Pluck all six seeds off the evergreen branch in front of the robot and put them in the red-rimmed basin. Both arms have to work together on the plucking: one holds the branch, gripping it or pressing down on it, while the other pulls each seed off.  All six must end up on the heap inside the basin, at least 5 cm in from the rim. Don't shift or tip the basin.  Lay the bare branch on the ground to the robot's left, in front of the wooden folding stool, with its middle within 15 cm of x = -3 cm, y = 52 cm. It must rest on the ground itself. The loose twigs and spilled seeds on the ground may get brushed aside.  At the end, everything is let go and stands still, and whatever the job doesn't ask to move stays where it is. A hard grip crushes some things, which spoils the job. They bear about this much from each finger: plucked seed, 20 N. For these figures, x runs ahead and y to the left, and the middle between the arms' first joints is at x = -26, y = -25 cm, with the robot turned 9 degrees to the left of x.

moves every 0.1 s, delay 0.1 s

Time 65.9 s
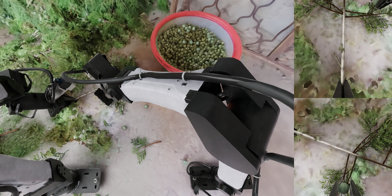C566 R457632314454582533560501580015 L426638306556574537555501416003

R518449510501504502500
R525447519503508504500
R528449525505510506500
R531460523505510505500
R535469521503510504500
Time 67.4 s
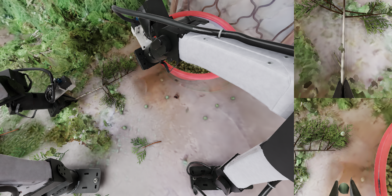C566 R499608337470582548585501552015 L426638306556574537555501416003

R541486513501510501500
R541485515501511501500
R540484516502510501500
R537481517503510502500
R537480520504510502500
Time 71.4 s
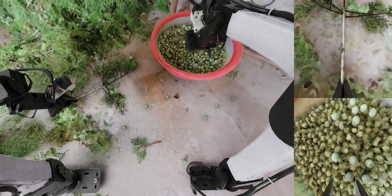C566 R538609356489583554598502518030 L426638306556574537555501416003

R454476504504497500500
R457484504503498500500
R457487503503498499500
R457488503503498500500
R456489504503498500500
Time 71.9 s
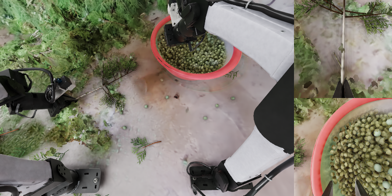C566 R520606355484583554596501526030 L426638306556574537555501416003

R456490504503498500500
R457492503503498500500
R457495502503498500500
R457497502503498500500
R457498502503498500500
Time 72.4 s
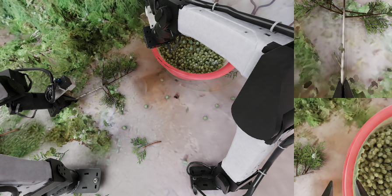C566 R501608355480583552594501535030 L426638306556574537555501416003

R458502502503498500500
R458505502503498500500
R459507503504498500500
R466513504504499501500
R473519504504500501500
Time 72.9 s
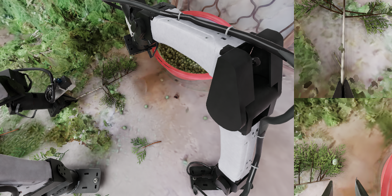C566 R487615354477583550591500541030 L426638306556574537555501416003

R480522504503501501500
R489517500
R495521499
R498520502
R499520504
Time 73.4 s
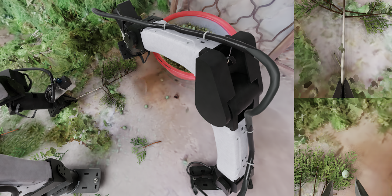C566 R480623357474581553591501542030 L426638306556574537555501416003

R500521502499503499500
R500518501
R500514501
R500512502
R501511502
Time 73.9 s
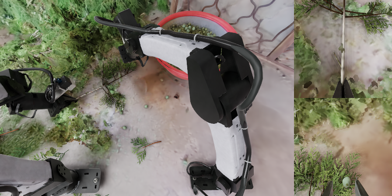C566 R480629358474581553591501542030 L426638306556574537555501416003

R501512502
R502512502
R502509502
R503506501
R503504501
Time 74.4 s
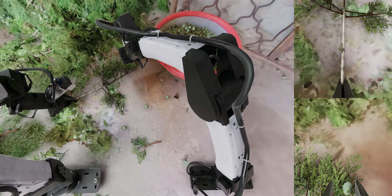C566 R479632358475581552591501542030 L426638306556574537555501416003

R503503501
R502503501
R502502501
R502502501
R502502501
R502501501
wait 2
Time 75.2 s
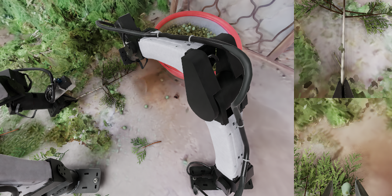C566 R480633358476581553591501541030 L426638306556574537555501416003

hold
hold
R500500500500500500495
R500500500500500500495
R500500500500500500494
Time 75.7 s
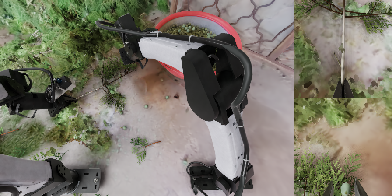C566 R480633358476581553592501540027 L426638306556574537555501416003

R500500500500500500494
R500500500500500500494
R500500500500500500494
R500500500500500500494
R499500500499500500494
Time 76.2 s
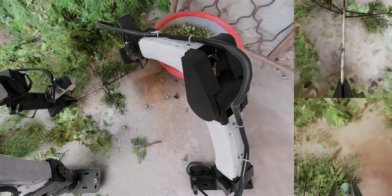C566 R480633358476581553592500540017 L426638306556574537555501416003

hold
R498500499
R498499499
R498499499
R498487499
R498475500
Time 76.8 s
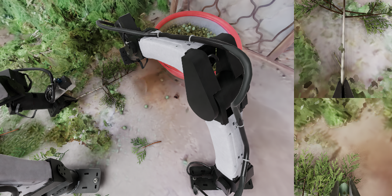C566 R481633358477582553592500540014 L426638306556574537555501416003

R502456501
R506440503503501503500
R517429506506502504500
R528418510508504506500
R521425511510503507500
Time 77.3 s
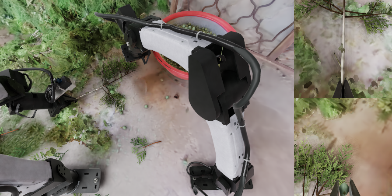C566 R487625355483588545593499537013 L426638306556574537554501416003

R522432511511503507500
R526445505509502505500
R532453502507502503500
R540461499505502502500
R543468497505502502500
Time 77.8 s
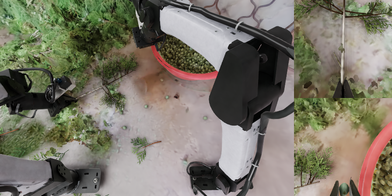C566 R498611359483584552595500531013 L426638306556574537555501416003

R541474495504502502500
R541477496504502502500
R540478497505502502500
R539479497505501502500
R539483497506501501500
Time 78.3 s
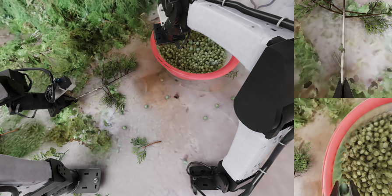C566 R518609358487585552597501523013 L426638306556574537555501416003

R538487497506501501500
R535489496505500501500
R524487496505499501500
R516490496505498501500
R511492496506498501500
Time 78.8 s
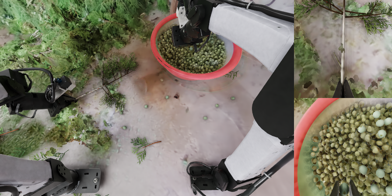C566 R531611358490584553598501518013 L426638306556574537555501416003

R511494496505498501500
R511493497505499501500
R509489498505499501500
R507488498506498501500
R506487498506498501500
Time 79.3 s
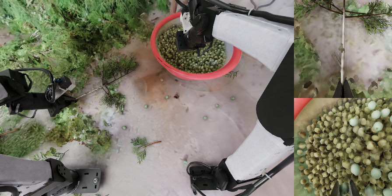C566 R535616358490584553599501517013 L426638306556574537555501416003

R506487497505498501500
R506487498505498501500
R507488498505499500500
R507488498505499499500
R506488497504499499500
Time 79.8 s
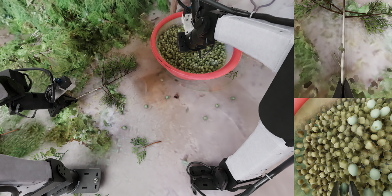C566 R536617358488584553598503518013 L426638306556574537555501416003

R506488497504499499500
R506488498504499499500
R506488498504499499500
R506488498504499499500
R505488498504500499500
R501488500504500500500
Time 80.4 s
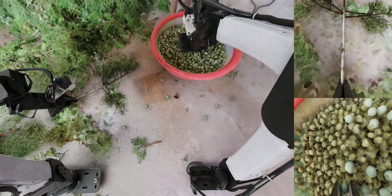C566 R537617357488583554598502518013 L426638306556574537555501416003

R499491501
R499497501
hold
hold
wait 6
R499499499499500500517 L499485500
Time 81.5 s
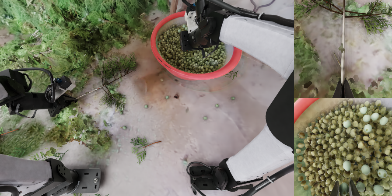C566 R538614357488581557598502518013 L426638306556574537555501416003

R500496500499500500517 L498470499
R500494500499500500509 L496456502
R500493501 L495461508505500502498
R499475504 L481455508508496501498
R499459505 L469449501506491499498
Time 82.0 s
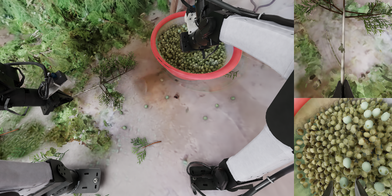C566 R538615355489584553598502518029 L425629304554577534556497417003

R498449506505500501500 L459452500507489500498
R498449504506500501500 L457458503509490502498
R500454498505500501500 L461466500508491501498
R500463501505500501500 L475475500507495500498
R501465498505500501500 L472480501507494500498
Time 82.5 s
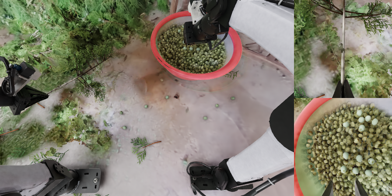C566 R538602354489584554598501518029 L408616302546577544570499429003

R501466492504500501500 L469482498506493500498
R502462488504500501500 L460482497506490500498
R501464493505500501500 L471487500505493499498
R501465492506500501500 L471490499505494498498
R502468488504500501500 L468490497504493498498
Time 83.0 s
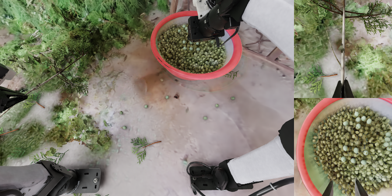C566 R539595349489584554598501518029 L396613299539577550578501437003

R503468482503500501500 L459489496505490499498
R502473488504500501500 L470490499505493499498
R502473488504500501500 L471491499505493499498
R503476484 L467492498505491498498
R503475480 L458492496505489498498
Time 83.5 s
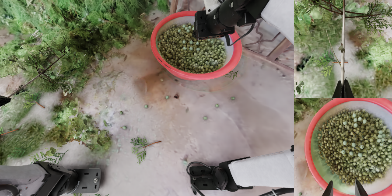C566 R540587342489582555598501518029 L383612297532577555585501448003

R502478486 L469492498505491498498
R501483494 L470493498504491498498
R500490499 L467493498505490498498
R499494500 L458494496505487498498
R499494501 L468495497504490497498
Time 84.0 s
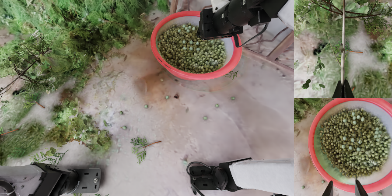C566 R541582338489582556598501518029 L368612293524577559591502460003

R500494501 L469495498504490497498
R500493502 L464495498505489498498
R499494502 L457496496505486499498
R499496502 L467496497505489498498
R499499501 L467497498505489498498
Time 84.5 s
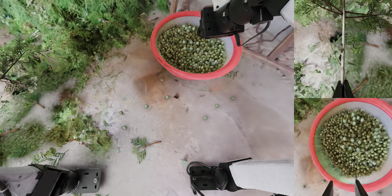C566 R541581338488582557598501518029 L355613290516577561597501474003

L463499498505489499498
L455501496505487499498
L466499496505489499498
L467502496505489499498
L464504497505489499498
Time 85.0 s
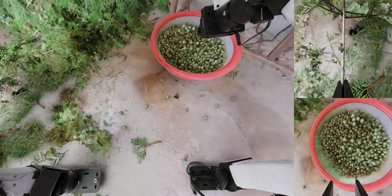C566 R541580338488581557598501518029 L341616287507577563599501488003

L457508496505488499498
L468506496504490498498
L471510496504491499498
L468513497505491500498
L465517497505490500498
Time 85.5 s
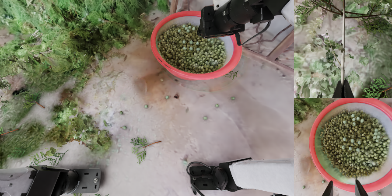C566 R541580338488581557598501518029 L329622285498577563600502500003

L474515496504491498498
L483515498504494498498
L488512502504497500498
L490512503505498501498
L494513502505499499498
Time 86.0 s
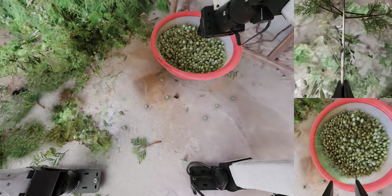C566 R541580338488581557598501518029 L320630283492577563600503509003

L499515501504499497498
L501516500504499497498
L501515500504499497498
L501513500504499497498
L501513500504499497498
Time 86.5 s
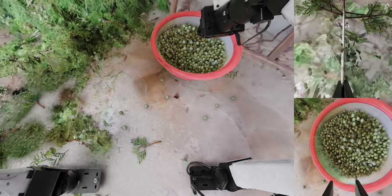C566 R541580338488581557598501518029 L319634284491577563599504510003

L501514500504499497498
L502513500503499496498
L503512499503499496498
L503510499503499496498
L503510499502499496498
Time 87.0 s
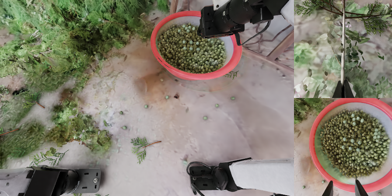C566 R541581338488581557598501518029 L318635284490576565599505510003

L503510499502499496498
L503510499502499496498
L503509499502499497498
L503506500
L502504500
L501502500
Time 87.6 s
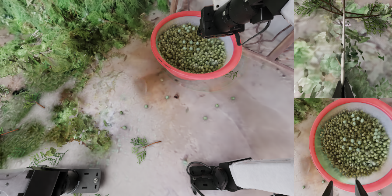C566 R541581338488581557598501518029 L319637284491574567599502511003

L501502500
L501502500
L501502500
L501502500
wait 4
L500500499499500500540
L500500499499500500540
L500496499499500500524
L500493500
L500475500
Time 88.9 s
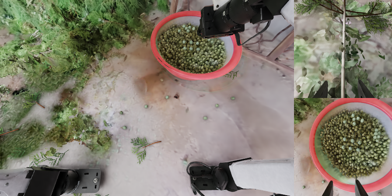C566 R541581338488581557598501518029 L319638283491575566599501512043

L500457500
L499440499502501505500
L499428498502501509500
L505420497503501510500
L505415495503501512500
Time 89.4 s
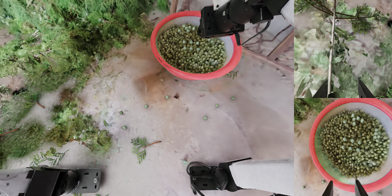C566 R541581338488581557598501518029 L325631282499577564599491512043

L500432496503501512500
L495451497503501512500
L494468498503501509500
L495474498502501508500
L495473498502502508500
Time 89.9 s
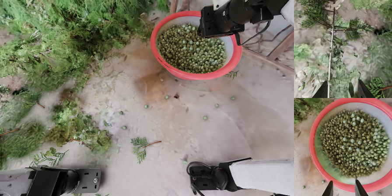C566 R541581338488581557598501518029 L326618282496576565599495512043

L496474498502502507500
L495474499502501508500
L496479501502501507500
L499487502502501503500
L499496502
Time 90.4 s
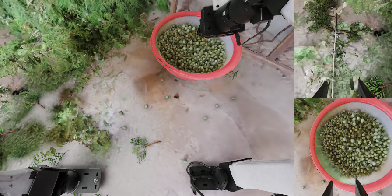C566 R541581338488581557598501518029 L326612281492575565599501511043

L500503501
L500505500
L500505500
L501505500
L500505500
L500505499
L500505500
L500505500
L500505500
L500505500
L500504500
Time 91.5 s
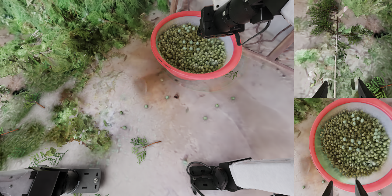C566 R541581338488581557598501518029 L325610281491574566599502511043

L500503500
hold
hold
hold
hold
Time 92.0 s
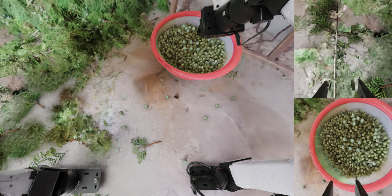C566 R541581338488581557598501518029 L325611281492574566599502511043

hold
hold
hold
hold
hold
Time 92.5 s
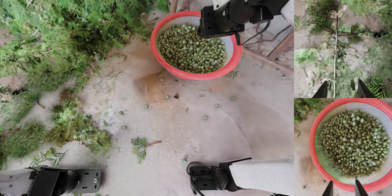C566 R541581338488581557598501518029 L325611281492574566599502511043

hold
hold
hold
hold
hold
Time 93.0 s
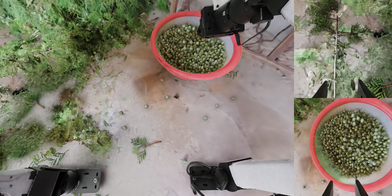C566 R541581338488581557598501518029 L325611281492574566599502511043

done
